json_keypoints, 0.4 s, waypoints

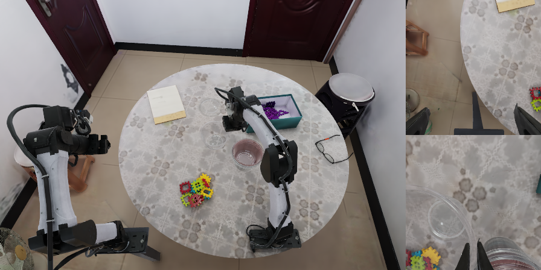R 447 -153 158, 23 19 -95, 22 -96 -14, 7. L 271 356 319, 47 -1 -88, 3 -100 3, 92. Camera -136 -34 980, 56 0 -83, -2 -100 -2
{"right": {"points": [419.1, -176.4, 272.3, 443.6, -140.6, 159.6, 449.5, -166.3, 155.9]}, "left": {"points": [214.6, 357.5, 424.7, 272.8, 300.0, 320.6, 270.0, 411.8, 317.4]}}

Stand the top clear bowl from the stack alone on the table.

{"right": {"points": [417.9, -169.0, 221.9, 439.7, -137.6, 107.7, 443.7, -157.0, 104.9]}, "left": {"points": [214.6, 357.5, 424.8, 272.9, 300.1, 320.7, 270.1, 411.8, 317.5]}}
